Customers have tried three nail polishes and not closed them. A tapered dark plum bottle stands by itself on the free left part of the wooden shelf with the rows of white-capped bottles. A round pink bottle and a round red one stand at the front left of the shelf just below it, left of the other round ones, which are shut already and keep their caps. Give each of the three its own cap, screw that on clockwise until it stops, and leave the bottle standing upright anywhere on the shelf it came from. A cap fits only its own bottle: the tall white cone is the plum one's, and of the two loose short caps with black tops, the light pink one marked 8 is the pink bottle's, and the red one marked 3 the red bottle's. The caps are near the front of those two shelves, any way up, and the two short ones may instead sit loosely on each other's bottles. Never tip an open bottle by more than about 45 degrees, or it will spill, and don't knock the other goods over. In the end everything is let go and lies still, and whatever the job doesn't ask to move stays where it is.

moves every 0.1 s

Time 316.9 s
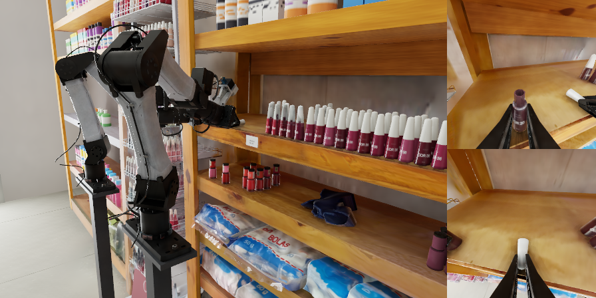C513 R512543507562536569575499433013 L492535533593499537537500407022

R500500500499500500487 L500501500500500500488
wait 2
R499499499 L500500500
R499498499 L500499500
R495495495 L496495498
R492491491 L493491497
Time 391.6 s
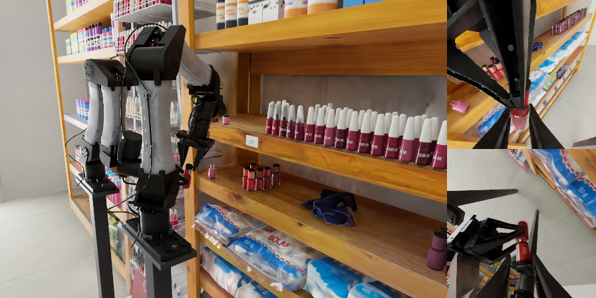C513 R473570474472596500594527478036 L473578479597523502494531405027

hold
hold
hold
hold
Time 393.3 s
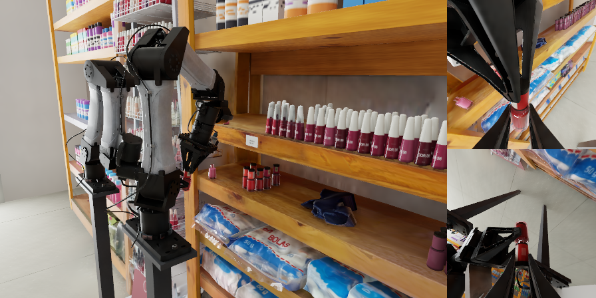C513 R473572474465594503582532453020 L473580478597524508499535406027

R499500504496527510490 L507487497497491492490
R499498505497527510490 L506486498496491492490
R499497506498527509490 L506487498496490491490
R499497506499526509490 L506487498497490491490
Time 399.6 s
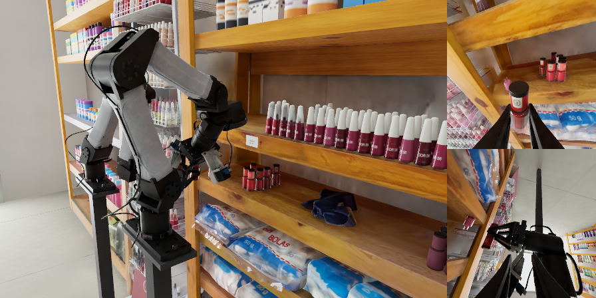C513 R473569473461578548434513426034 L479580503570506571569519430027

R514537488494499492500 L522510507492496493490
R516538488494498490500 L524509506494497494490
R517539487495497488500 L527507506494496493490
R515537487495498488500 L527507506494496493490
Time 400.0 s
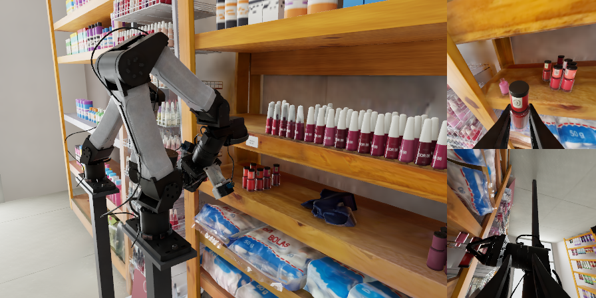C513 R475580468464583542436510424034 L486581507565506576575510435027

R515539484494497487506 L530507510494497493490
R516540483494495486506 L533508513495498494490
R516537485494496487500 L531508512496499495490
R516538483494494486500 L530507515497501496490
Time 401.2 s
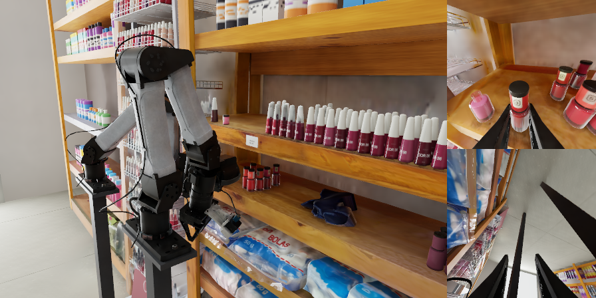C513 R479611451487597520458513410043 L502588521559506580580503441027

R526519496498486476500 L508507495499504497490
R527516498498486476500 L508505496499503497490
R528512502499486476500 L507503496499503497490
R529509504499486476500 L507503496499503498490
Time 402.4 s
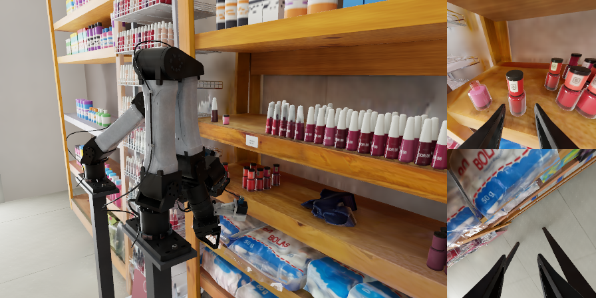C513 R494617456530592524508522403051 L500589516563506578578504437047

R523489517503493481500 L481479478
R521488517503494481505 L483471487499498499500
R520486519504494481505 L481466493500498502500
R518487518504495483500 L481468497501498503500
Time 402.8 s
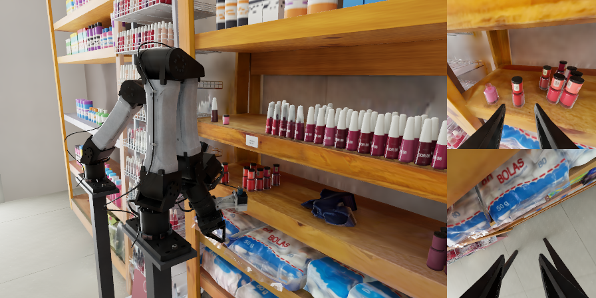C513 R497615461540587529520523405055 L495580510563506577577502436047

R518486519504495483500 L485464497500500503500
R518484520505496483500 L488465497501502506500
R517483523505495482500 L488462499501503508500
R517480526506495481500 L494458497500506508500
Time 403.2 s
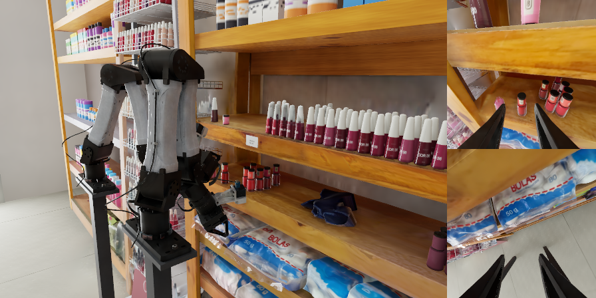C513 R499613465546582534530522407055 L492566510564507576577501436047

R517478528507495481500 L498462494500510510500
R518476530508496481500 L500467493500512513500
R518474532509496481500 L504468492499514514500
R516473533509496481500 L508466490498516513500
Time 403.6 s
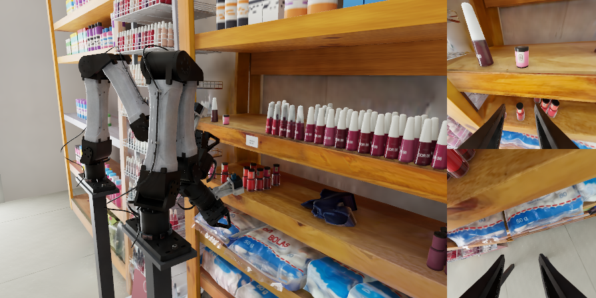C513 R501610472553575540540520411055 L492552508571513569569505428047

R514473533509496481500 L510465490497516512500
R512471535510497481500 L509466492496517514500
R511469537511497480500 L509466492495518515500
R511470533510498482500 L506472493495516514500
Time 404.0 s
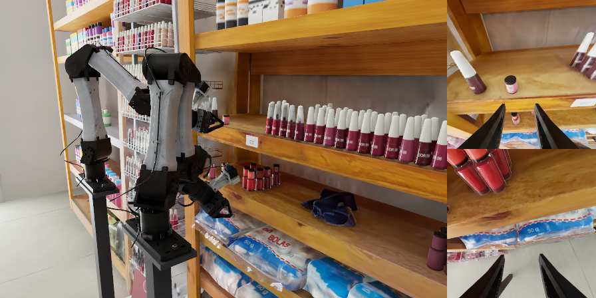C513 R502606481558565548550519415055 L496538506579522557557505418047

R509468536511498481500 L502475495494516516500
R506465539512497480500 L499478497492517519500
R505470532511498483500 L497485498493514515500
R503468533512499483500 L492488500491512515500
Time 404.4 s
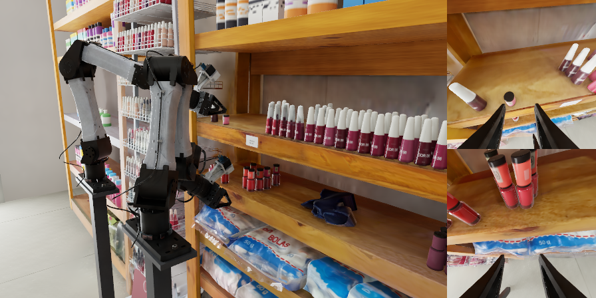C513 R501601491562555556558516420055 L498529507582536545546506411047

R501466535513500482500 L488495501490511518500
R500469532512500484500 L489496502491509516500
R496467533513500484500 L487497503489506514500
R494466533513501483500 L484505503489505516500
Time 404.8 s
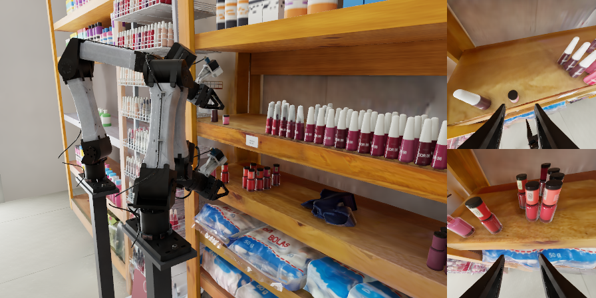C513 R499596501565543563564513425055 L496527510578551536539505408047

R494470531512501484500 L485505504490504514500
R491471532513501484500 L488503503491502511500
R489472531513503484500 L489506500492502510500
R489474527512503486500 L491506499494501508500
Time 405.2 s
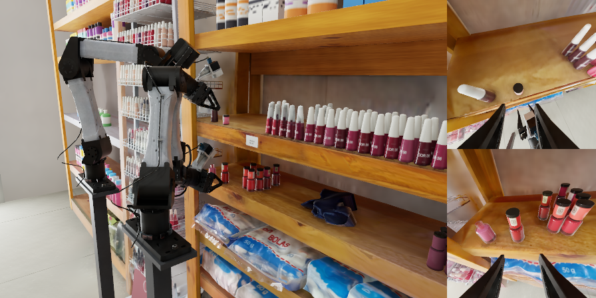C513 R493592512567530568570507429055 L493529512572562530537502407047

R486477526511504486500 L494503499496501505500
R488480521510505487500 L496499498497500502500
R488485519509505488500 L498496498
R491486514508505490500 L499494499
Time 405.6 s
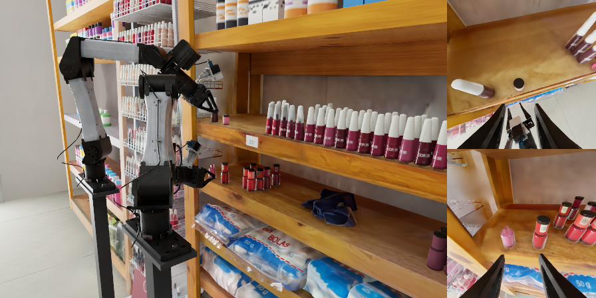C513 R487590521568520571572501430055 L492530512570566529537502407047

R494488509507506492500 L499493499
R496489507507506493500 L500493500
R496492505506506494500 L499495500
R497494503506505495500 L499497500
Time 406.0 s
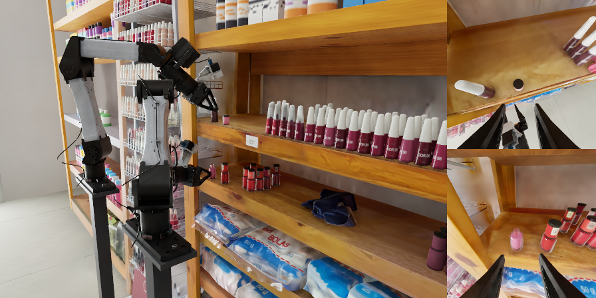C513 R485589524570514570571497430055 L492529511570565528537500407047

R497494502506505496500
R497493503506505497500
R498493502506505497500 L499498500
R499494501506505498500
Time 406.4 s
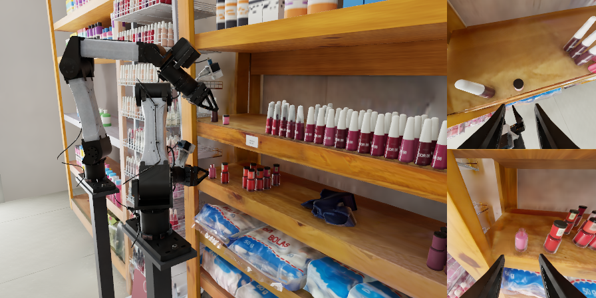C513 R483589526571512569570495429055 L492529511570566528537500407047

R500496499505504498500
R501496498505504499500
R501495498506504499500
R501494498506504500500
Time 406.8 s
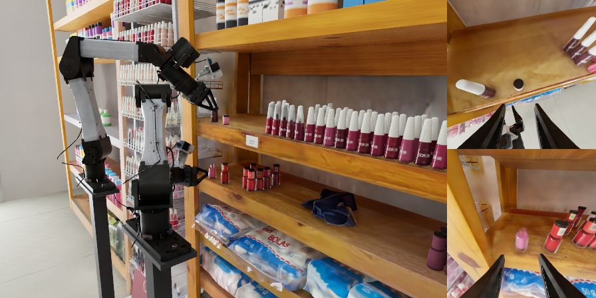C513 R483590526572511569569493428055 L492529511570565528537500407047

R501494498506503500500
R502494498506503500500
R502494498506503500500
R501495498506503500500
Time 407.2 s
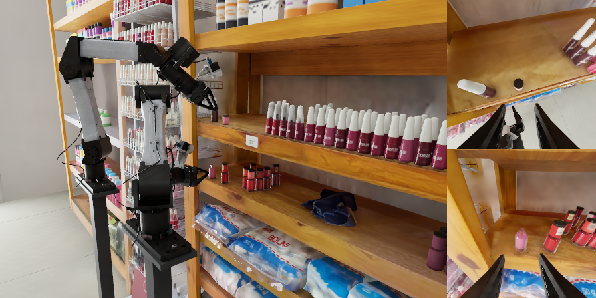C513 R483589526573509568568494427055 L492529511570565528537500407047

R501496499504502500500
R500496499503501500500
R500497500
hold
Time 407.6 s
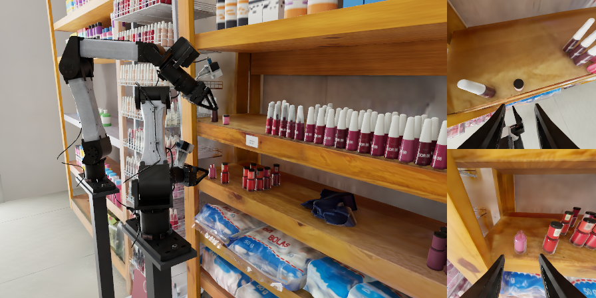C513 R483588526574507567567497426055 L492529511570565528537500407047

hold
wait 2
R507502505 L505506503
R514502509500501500500 L509511505500500501500
R519504515 L516516509
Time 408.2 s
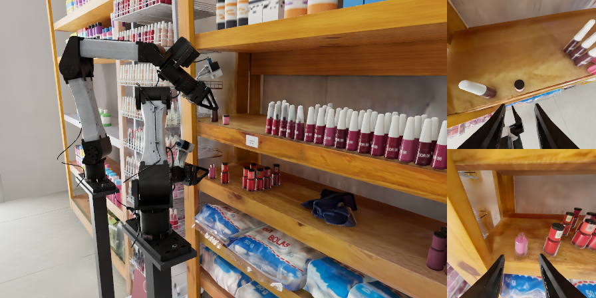C513 R484587528574506567567498426055 L493529512570565529538500407047

R521507516 L520520510
R518508515 L522522508
R512509512497498499500 L518518505501503501500
R507509511497497499500 L516515504501503501500
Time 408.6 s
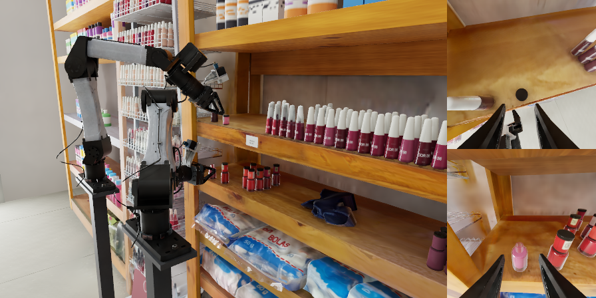C513 R489588532576505565565499424055 L497532515570565529539500408047

R504509509497497499500 L514513503
R504508508498497500500 L514514504501502500500
R504506508498497500500 L514512503
R504506507 L513510503
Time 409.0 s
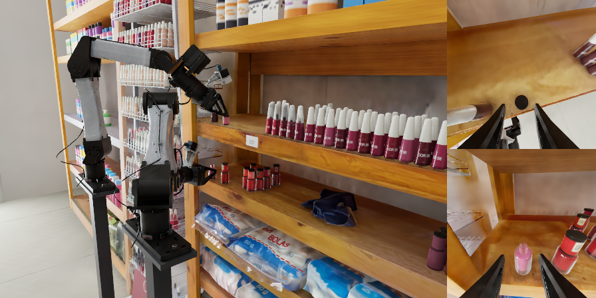C513 R490589534575505566567499425055 L500534516571565529538500408047

R505507506 L511513503
R505508504 L510514502
R504508502 L508513501
R504506502 L507512501
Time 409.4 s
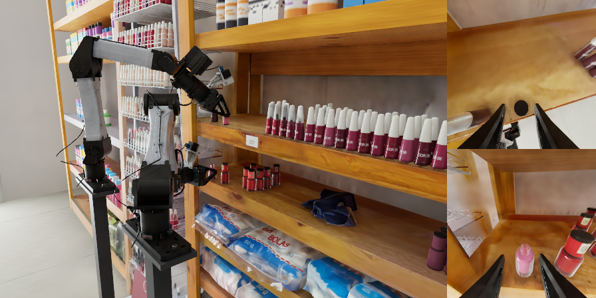C513 R490590535574505567567498426055 L502534517571564529538500407047

R503505502 L505512501
R503504502 L504512501
R503505501 L504512500
R503505501 L504512500
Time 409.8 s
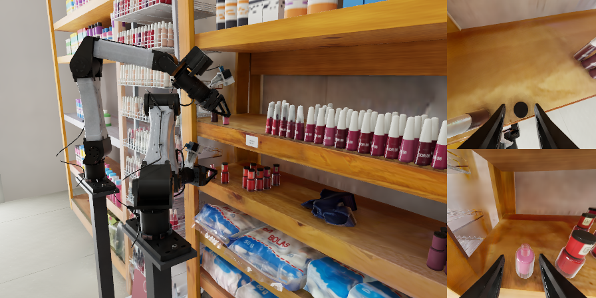C513 R491591535574505567567498426055 L502535517571564529538500407047

R502504500 L503512500
R501502501 L501508500
L501503500
hold
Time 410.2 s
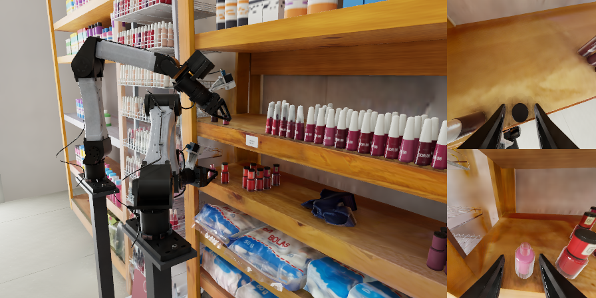C513 R491592535573506568568497427055 L503537517570565528537501407047

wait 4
R501499500
R502499501
R502499502
R501499502
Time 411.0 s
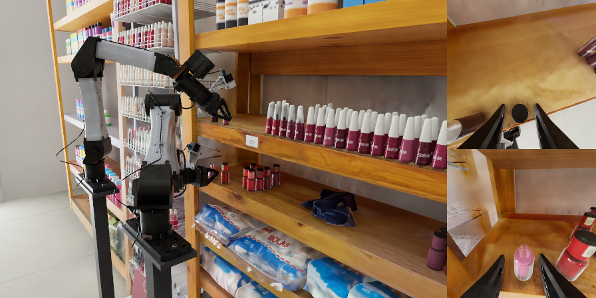C513 R492591535574506567568497426055 L503537517571565528537501407047

R500500501
R500501500500500500460 L500500500500500500462
R500501500500500500460 L500500500499500500462
R500500500500500500479 L500500500499500500482
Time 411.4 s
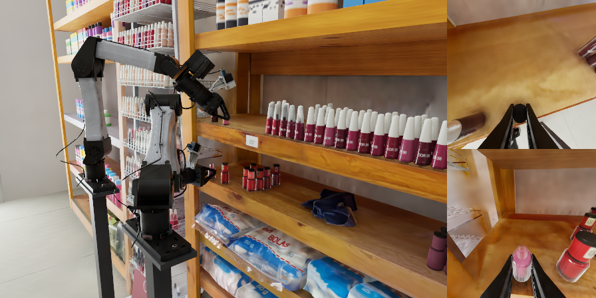C513 R492591536574506567568497426027 L503537517571565528537501407020

R500500500500500500488 L500500500500500500489
R500501500500500500488 L500500500500500500489
R500500500500500500488 L499500500500500500489
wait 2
R500496499 L501493500500500499490
R500491498 L502486500500500498490
R495490494 L495484498
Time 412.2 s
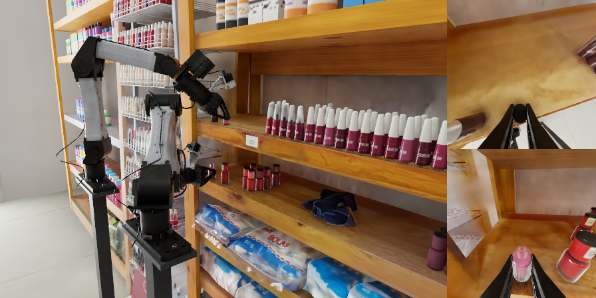C513 R492591536574506567568497426027 L503537517571565528537500407020

R490490491 L488483495500500500490
R481487483499500501490 L476479492499501501490
R473484476498500501490 L466470490
R474484478 L468468491
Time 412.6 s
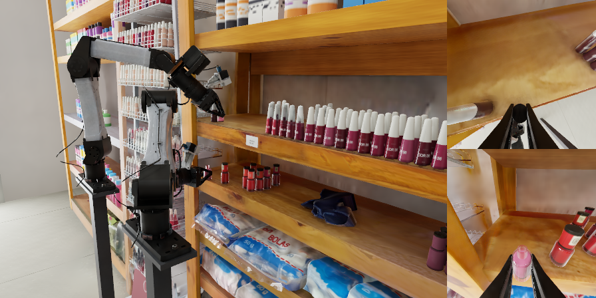C513 R486591531572509569569493428028 L497533516570566527536501407020

R473481480498497501490 L464473495498505499490
R474478480497495501490 L460483502497509501490
R482479483498496501490 L467491501497509502490
R478477488499492501490 L464504505497513504490
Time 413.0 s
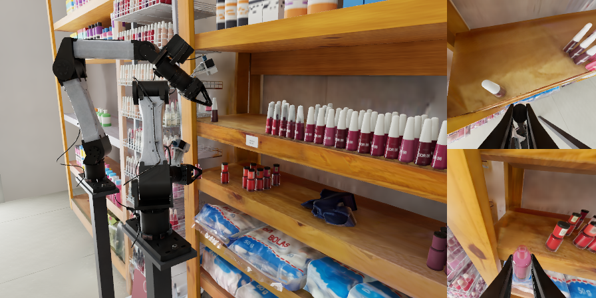C513 R479588525568513572574488433028 L488526517573565522531497405020

R475479489497489501490 L464514505496518505490
R475482489496488501490 L465518505496518506490
R470478491498485503490 L464516501495521504490
R467478492499483504490 L465516494495524502490
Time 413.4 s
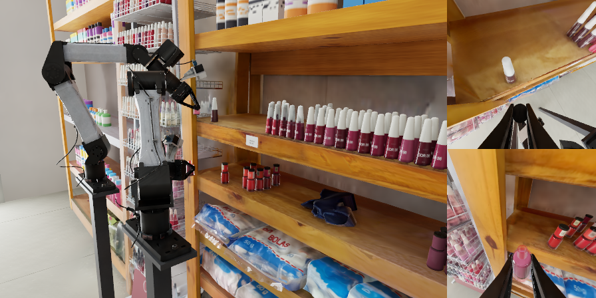C513 R472584522559518579581486443028 L477531523572569511520494402020

R468481490499483504490 L465519492494524502490
R466480491500483506490 L464521489494524501490
R466481490501483508490 L465522484494526500490
R467481489501483509490 L464524482494525500490
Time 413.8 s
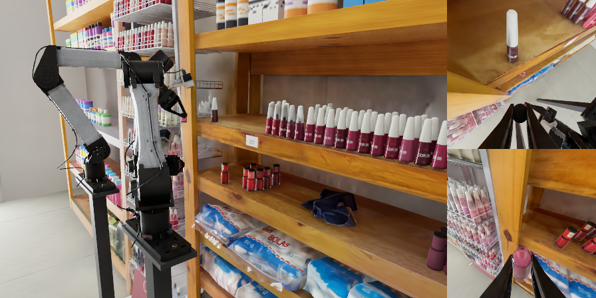C513 R463580519544522587590488458028 L465538526571571495505488401020

R468482490501483510490 L464524479493525499490
R470485492501483510490 L467523476493524498490
R472487493500485510490 L470521475493523497490
R477490494500488508490 L477514476495519497490
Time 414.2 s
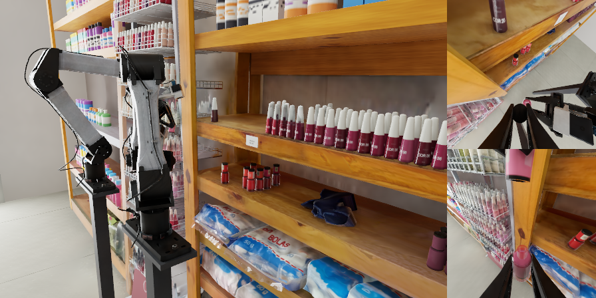C513 R455576518528526592596495472028 L456546524568571480489483402020

R481491495500490507490 L483511477496516496490
R485492496500492507490 L486509478496513496490
R487493496500493506490 L488510481496511497490
R489491496501495506490 L489509484496509498490
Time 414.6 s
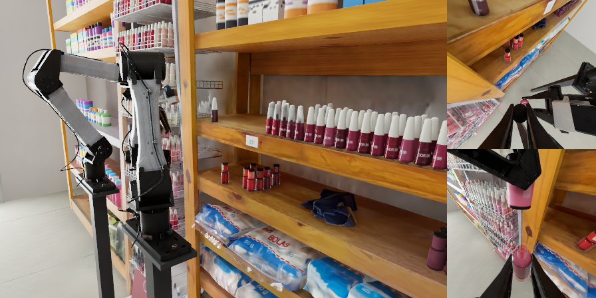C513 R451576517520529593598498479028 L452550521567569472479482404020

R491490497502496505490 L491507485496507498490
R492489497502497505490 L493505486496506498490
R493489498503497504490 L494505487496505498490
R494488498503498504490 L495505488496504499490
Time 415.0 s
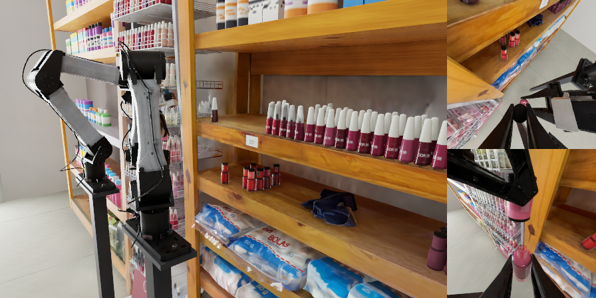C513 R450577517518531593598499482028 L450553520566569470476481405020

R495488498504498504490 L496506488497503499490
R496488498504499504490 L497505489497503498490
R496487499504499504490 L498502490497502498490
R497487499504500503490 L499499492498502498490
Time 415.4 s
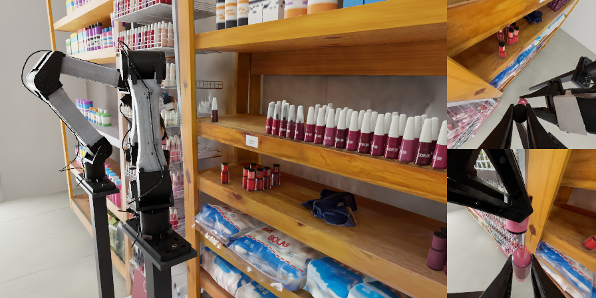C513 R449576517516531594598501483028 L449555519565569469476480405020

R497489499504500503490 L500497492498503498490
R498494498 L500497492497502498490
R500499498 L499497492497502498490
R500498500 L499497492497502498490
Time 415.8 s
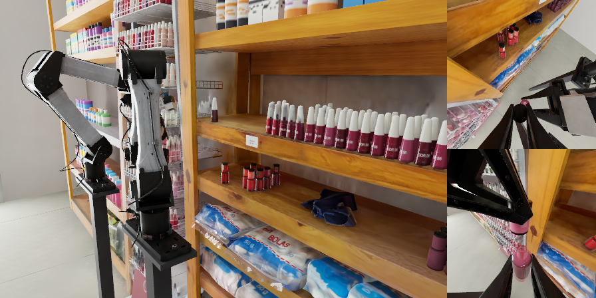C513 R449575516515530594598503483028 L450555519566568469476480405020

R500496501 L499498493497502498490
R500496501 L499499494
R500496501 L499500496
R501497501 L499500497
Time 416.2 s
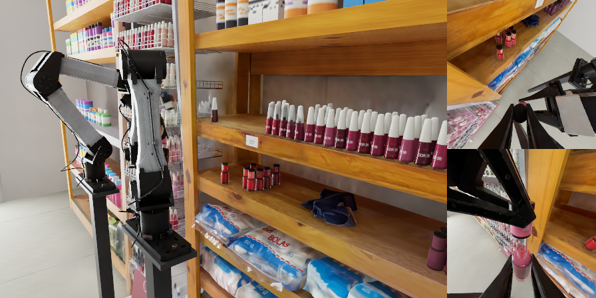C513 R448574517515529594598504483028 L450554518567566467474479406020

R501498501 L498501499
hold
hold
hold
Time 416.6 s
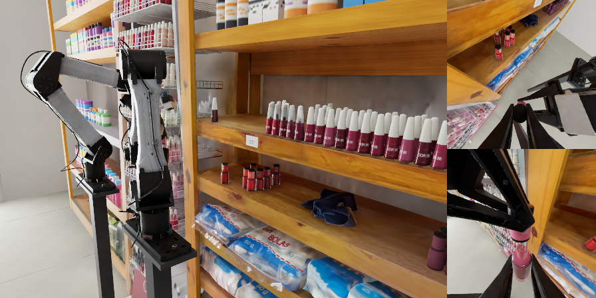C513 R448574517515529595598504483028 L449554518566566466473478406020

hold
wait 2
L501503499
L502506498
L502507498500500498490
